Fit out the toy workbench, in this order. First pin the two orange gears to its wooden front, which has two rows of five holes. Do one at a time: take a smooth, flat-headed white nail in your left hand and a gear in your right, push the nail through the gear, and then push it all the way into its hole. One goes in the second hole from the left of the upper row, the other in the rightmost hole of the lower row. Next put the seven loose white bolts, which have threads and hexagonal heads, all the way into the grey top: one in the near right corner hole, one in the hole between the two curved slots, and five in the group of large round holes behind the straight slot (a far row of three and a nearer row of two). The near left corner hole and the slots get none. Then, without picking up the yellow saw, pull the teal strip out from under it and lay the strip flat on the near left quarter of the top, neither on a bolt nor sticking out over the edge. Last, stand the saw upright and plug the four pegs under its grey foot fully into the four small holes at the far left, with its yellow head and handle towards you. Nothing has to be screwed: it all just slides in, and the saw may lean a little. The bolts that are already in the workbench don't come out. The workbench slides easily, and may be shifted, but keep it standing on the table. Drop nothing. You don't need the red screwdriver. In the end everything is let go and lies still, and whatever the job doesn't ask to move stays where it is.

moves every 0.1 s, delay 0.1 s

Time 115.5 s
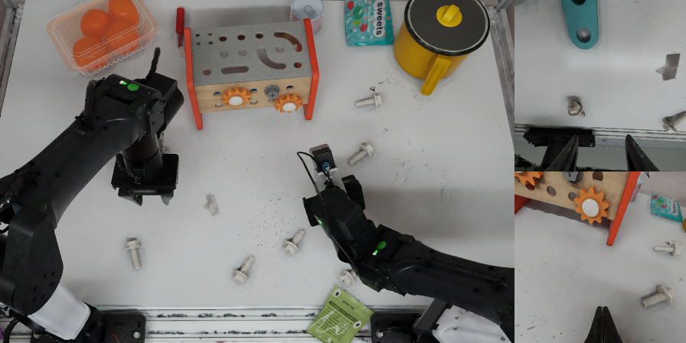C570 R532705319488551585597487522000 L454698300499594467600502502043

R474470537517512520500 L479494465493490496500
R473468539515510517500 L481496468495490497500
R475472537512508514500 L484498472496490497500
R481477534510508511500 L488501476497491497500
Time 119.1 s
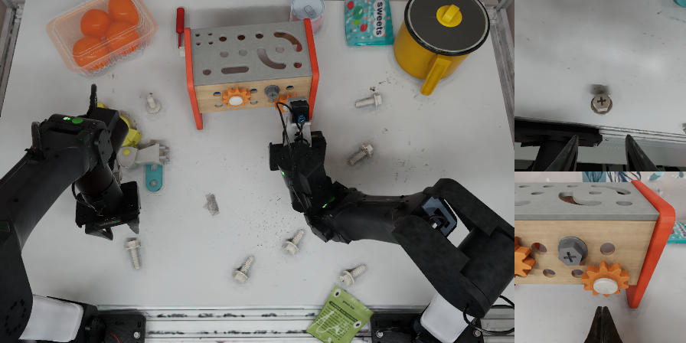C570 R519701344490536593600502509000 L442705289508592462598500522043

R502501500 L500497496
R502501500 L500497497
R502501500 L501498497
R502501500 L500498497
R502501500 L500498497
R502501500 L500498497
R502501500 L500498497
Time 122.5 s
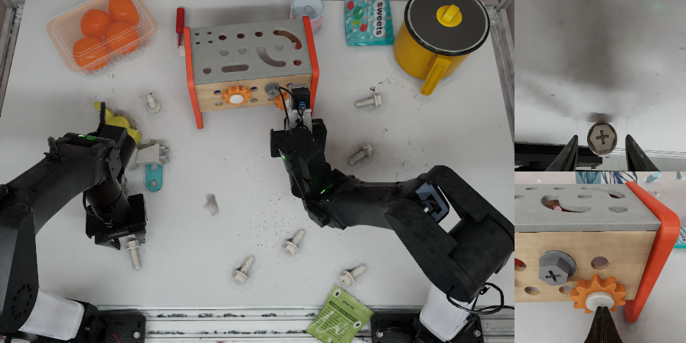C570 R521702350493535593600501507000 L442717286509592461597500522043

R498500500 L500505503
R498500500 L500503503
R498500500 L500502502
R498500500
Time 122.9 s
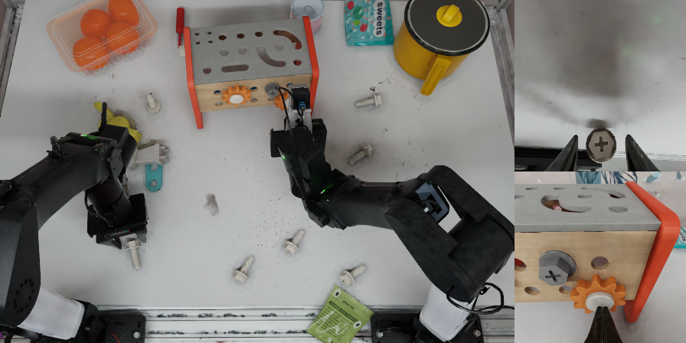C570 R521702350493535593600501507000 L443718287509592461597500522043

R498500500
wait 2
R500495487
R502491474
R487483459499498500500
R472475448499497500500
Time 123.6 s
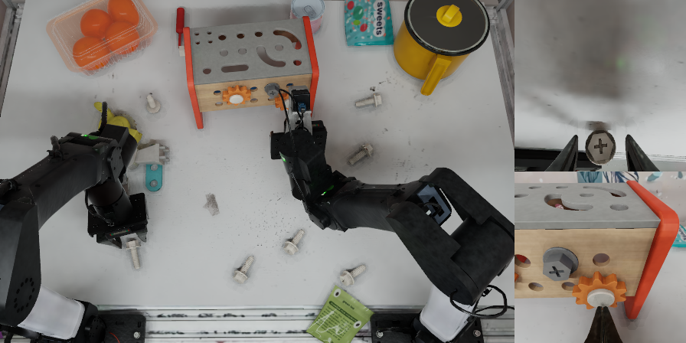C570 R519700346491536593600501509000 L443718287509592462597500522043

R450472456
R441476467
R453485495500507499500
R470499513499511497500
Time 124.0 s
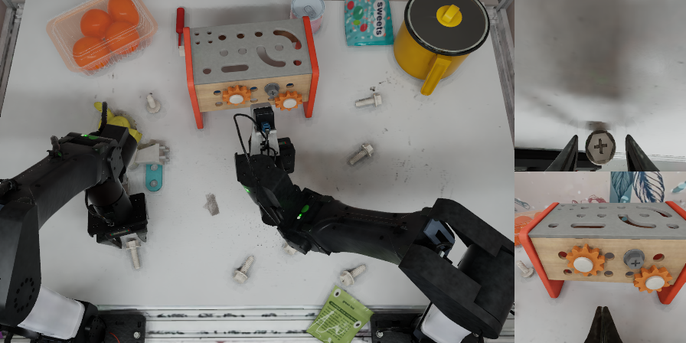C570 R495688336482533593598507517000 L443718287509592462597500522043

R495516521497511494500
R507519523497509493500
R513512515498506495500
R511505508500504497500
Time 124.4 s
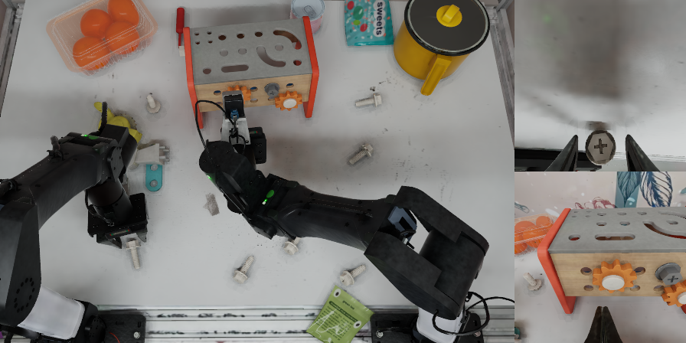C570 R492692343489536593599504510000 L443718287509592462597500522043

R507503501500503497500
R504502498500502497500
R504502498500502497500
R504502498500502497500
R505502499500502498500
R505502499500502498500
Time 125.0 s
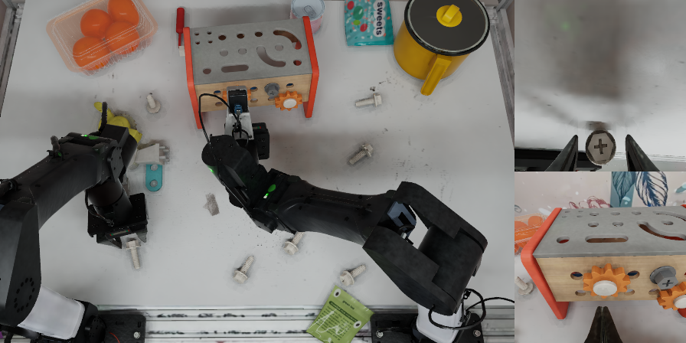C570 R493692344490536593600503509000 L443718287509592462597500522043

R505502499500502498500
R504502499
R504502499
R504502499
R504502499
R503502504
R503502510
R501503515
R501503517
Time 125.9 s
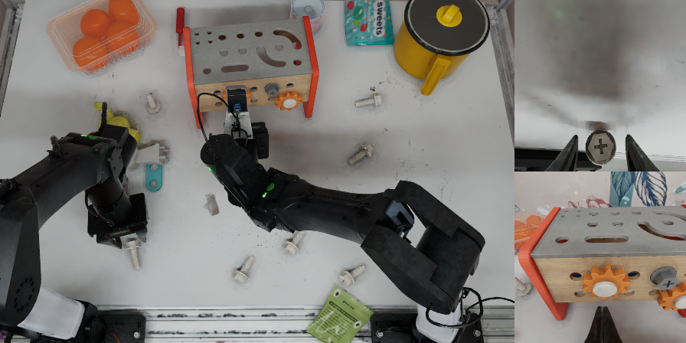C570 R493692346492536593600503507000 L443718287509592462597500522043

R500504516
R498503512
R497503507
R497502503
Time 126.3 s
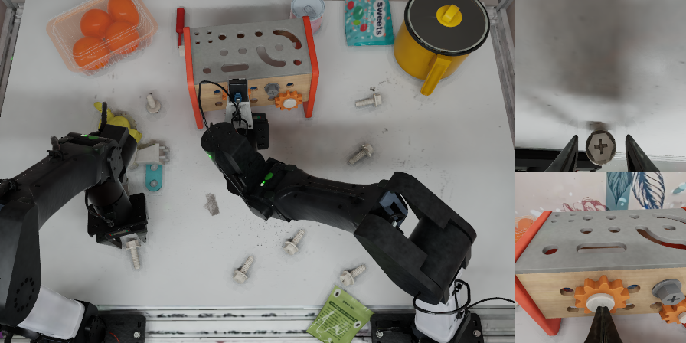C570 R494692350494536593600503506000 L443718287509592462597500522043

R498502502
R498502502
R498502502
R498502502
R499502502
R500502502
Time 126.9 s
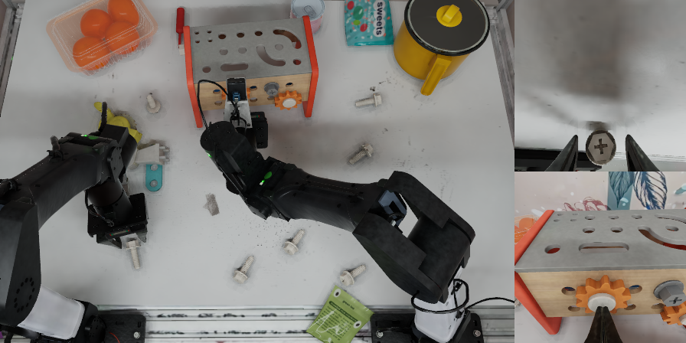C570 R493693350493536593600502507000 L443718287509592462597500522043

hold
hold
hold
hold
hold
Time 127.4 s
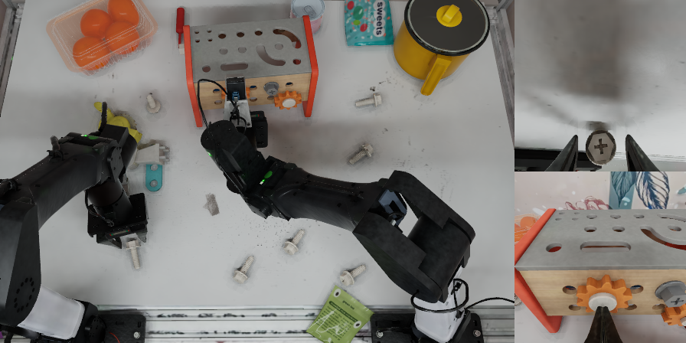C570 R493693350492536593600502508000 L443718287509592462597500522043

hold
hold
hold
R502496486 L500500500500500500460
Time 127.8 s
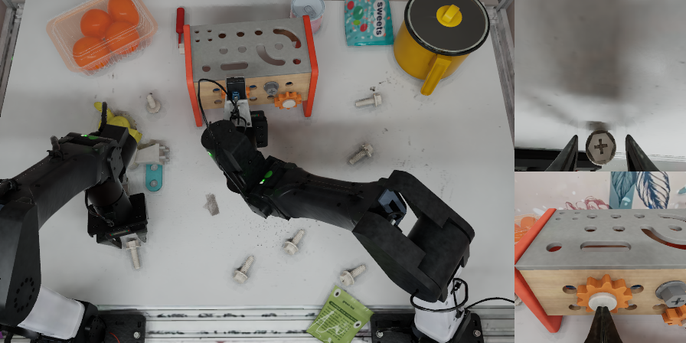C570 R493693350492536593600502508000 L443718287509592462597500522043

R504491472 L500500500500500500460
R513489462490497498514 L500500500500500500478
R521483456481493498510 L500500500500500500479
R531478464471494501528 L500484500501501500479
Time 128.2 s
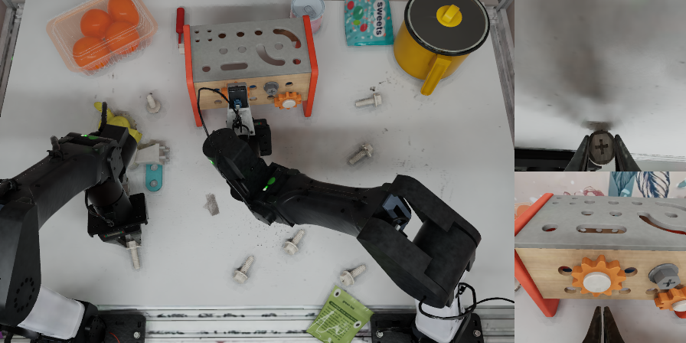C570 R496693344491544590599499510011 L443718287509592462597500522022

R539486471462497501519 L501469500
R549504476454503500524 L510448519513508498490
R553513476449507500514 L519433539525516495490
R554517469447511501508 L528431554532521494490
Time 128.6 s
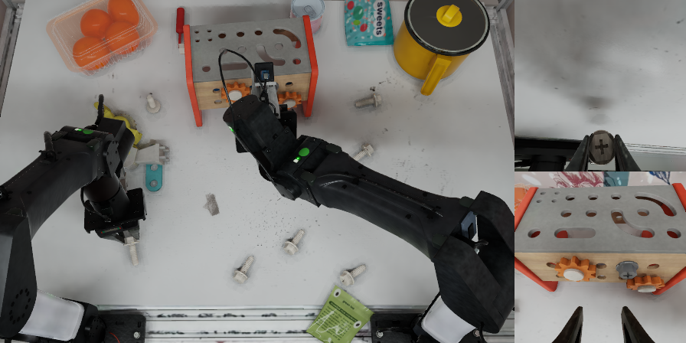C570 R508687342489570570599508508043 L445708292510595471598495518022

R553516466447515503500 L531436557531522494490
R548518465449518504500 L529447556528520496490
R546521464450519504500 L528452557528519497490
R542519463455520505500 L527458557527517497490
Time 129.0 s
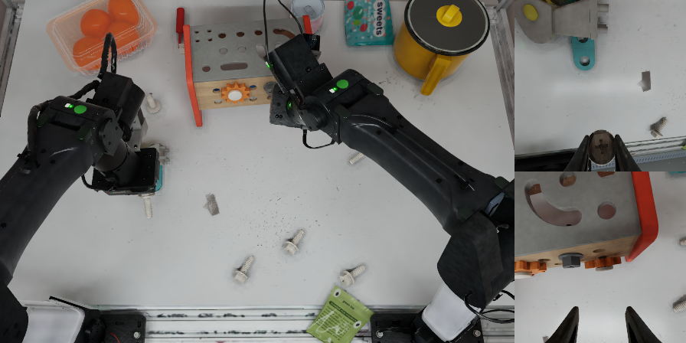C570 R523689341492593536598514485043 L456690309516599498599484496022

R537512465459520506500 L528461559527515497490
R532507467464520506500 L528464558526513497490
R528504471468520506500 L528464557526512497490
R525503473471519506500 L527465554525511498490
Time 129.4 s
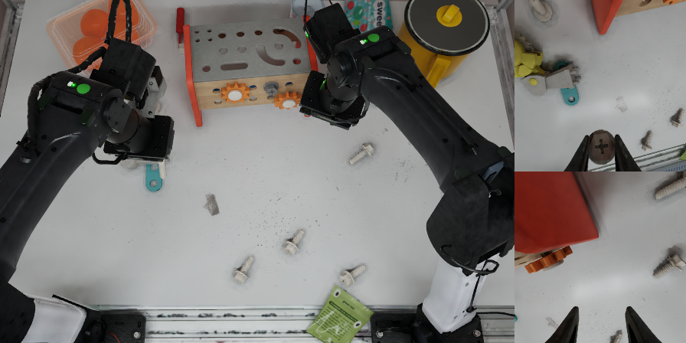C570 R535692339488599507591514460043 L464681323521597515597482481022

R524502474473519505500 L526465553525510498490
R522500477476518505500 L525466550524509498490
R520499477477517505500 L524467548524508497490
R518499479479516505500 L523468546523507497490
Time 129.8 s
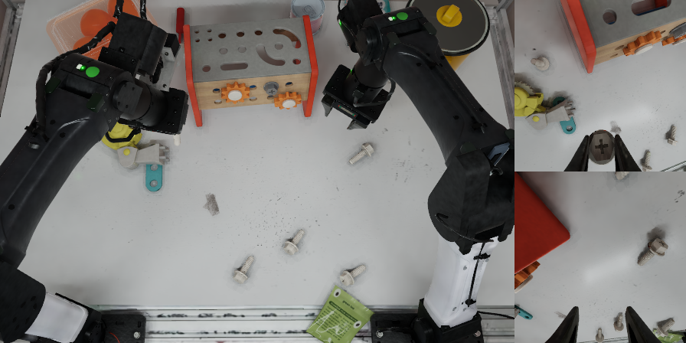C570 R543694338481598491580511442043 L470675335525593529594484471022

R517499480480516504500 L523468545523507497490
R516499481481515504500 L523467544522506497490
R515498481482514504500 L523467542522506497490
R515499482485512503500 L522467540522506498490
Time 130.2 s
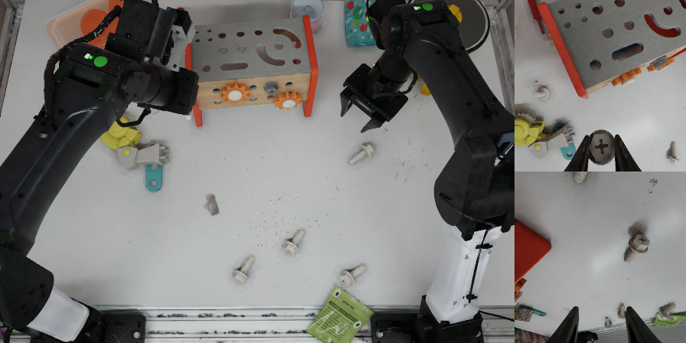C570 R550696338473595483570507429043 L475671344529588539592485465022

R515499482487511502500 L522468539522505498490
R514500483490509501500 L521468538521505498490
R514502482491508500500 L521468538521505497490
R513504481491506500500 L520468537521504497490
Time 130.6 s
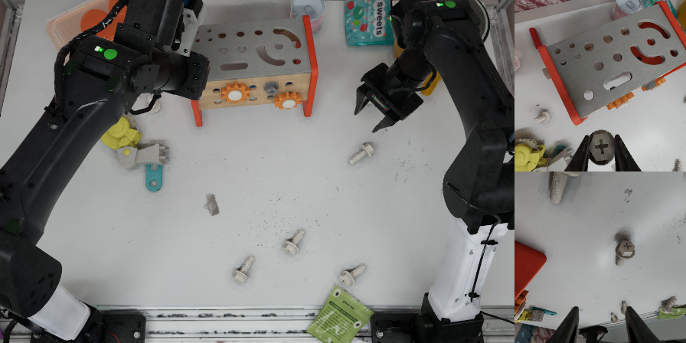C570 R556697338469593481562505422043 L479668352532583547591488460022

R512503484493506500500 L520468535521504497490
R510502486494505500500 L521468534520504497490
R509503486495505500500 L521467533520504497490
R506504486495504500500 L521467533520504497490
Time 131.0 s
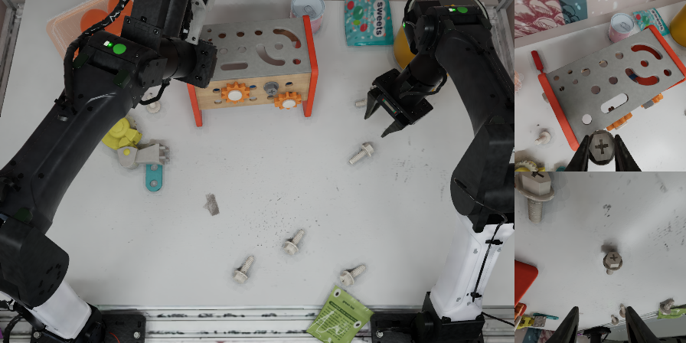C570 R561700337468593481558503418043 L483666358534577553589490456022

R504505486495503500500 L520468531520503497490
R501504487496502500500 L520469530520503497490
R498505486496502500500 L520469530520503497490
R497505486496501500500 L519470529520503497490
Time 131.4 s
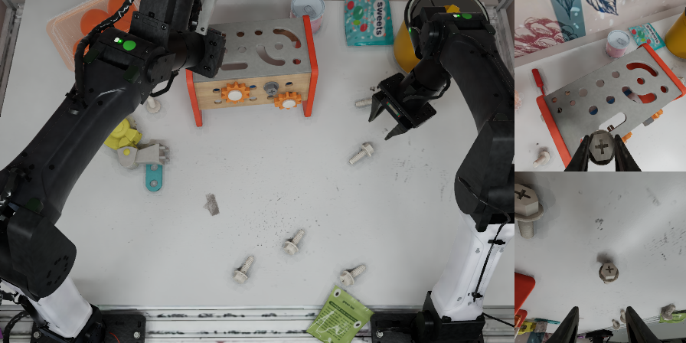C570 R563704337468593481556503417043 L487665363537572558588493454022

R497505486496501500500 L519471528520503497490
R497500487496501500500 L519473526519503497490
R497497486495501500500 L520477524517502497490
R497495486495501500500 L520482522514502498490
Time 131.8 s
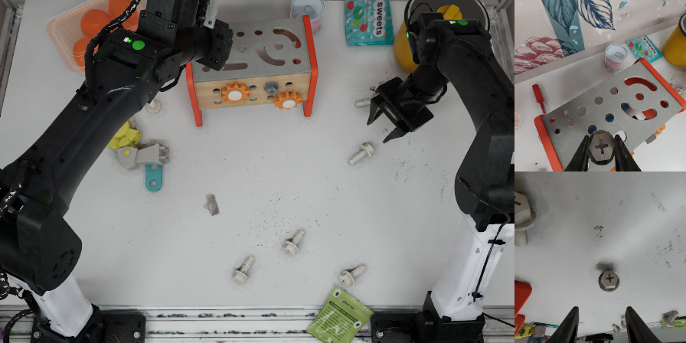C570 R563706337467593482556504417043 L490664368539567563587495451022

R497495485495501500500 L519485521512501498490
R497495485495501500500 L518484520511501498490
R497495484494501500500 L517479520512500497490
R497494484494501500500 L514474517512500497490
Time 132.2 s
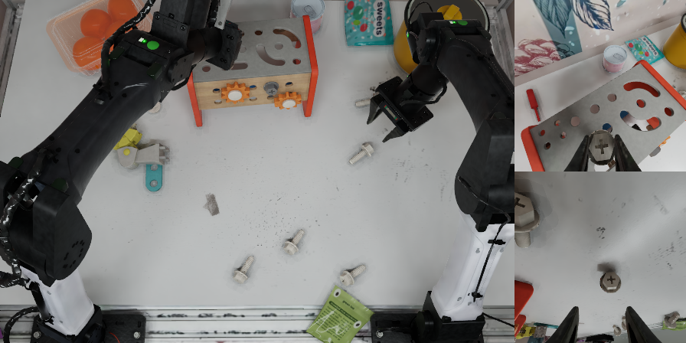C570 R563707338467593483556504417043 L493669371539567563587496451022

R497494483494501500500 L512472514512500497490
R497494483494501500500 L510471513512500497490
R497494483494501500500 L509472512512500497490
R497494483494501500500 L509473512511500497490
